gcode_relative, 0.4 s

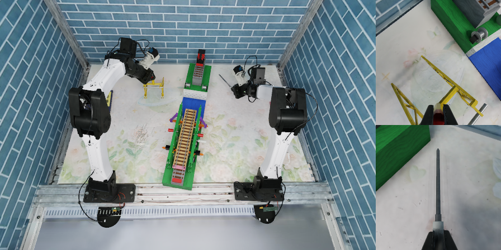R 524 -259 54, 63 36 -69, 47 -88 -3, 12. L 499 154 166, 42 -46 -78, -70 -71 5, 12. Camera -171 13 890, 49 -3 -87, -1 -100 2

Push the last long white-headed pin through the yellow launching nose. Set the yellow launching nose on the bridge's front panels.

T1 G91 G1 X-53.6 Y-9.6 Z11.9 A-1.7 B2.9 C7.8 S0.0
T2 G91 G1 X-14.2 Y-34.2 Z41.0 A0.8 B-3.9 C-2.4 S0.0
